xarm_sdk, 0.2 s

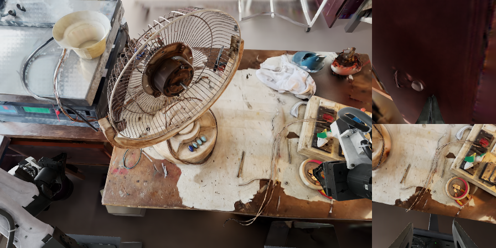R 202 -276 473, 41 7 -91, 17 -99 0, 48. L 316 503 133, 88 -2 -47, 46 -11 88, 0. Camera 58 3 960, 44 5 -89, 5 -100 -3
right.set_servo_cartesian([201.5, -275.8, 473.3, -179.7, -24.7, 9.4])
right.set_gripper_position(446)
left.set_servo_cartesian([316.2, 503.4, 133.0, 117.9, -5.2, 85.7])
left.set_gripper_position(0)

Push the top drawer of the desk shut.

right.set_servo_cartesian([201.5, -275.8, 473.3, -179.7, -24.6, 9.4])
right.set_gripper_position(457)
left.set_servo_cartesian([356.4, 493.2, 143.5, 113.1, 5.4, 86.2])
